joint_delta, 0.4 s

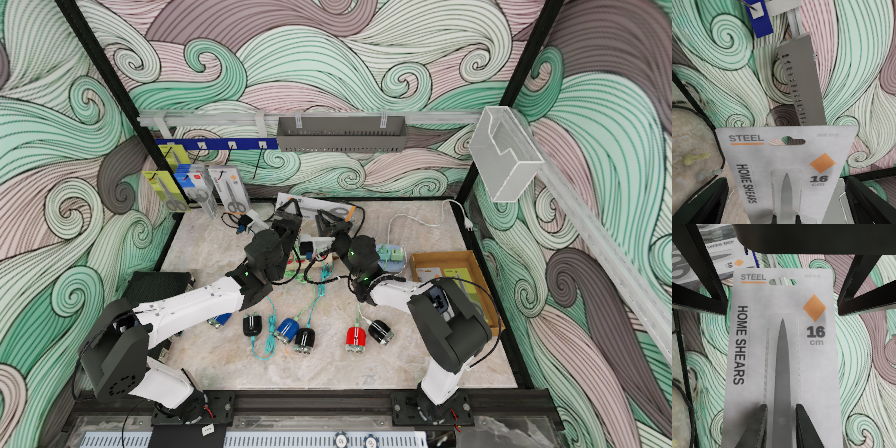R joints 33 100 51 60 -2 -76, 420 -18 284, 79 58 19, -1 -29 96, 19. L joints -43 89 57 31 -36 -72, 409 61 309, 99 -12 -2, -2 -30 95, 84. Camera -108 -69 883, 64 1 -77, 0 -100 -1

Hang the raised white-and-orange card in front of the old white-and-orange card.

R500500500497500500494 L507524523496504499483
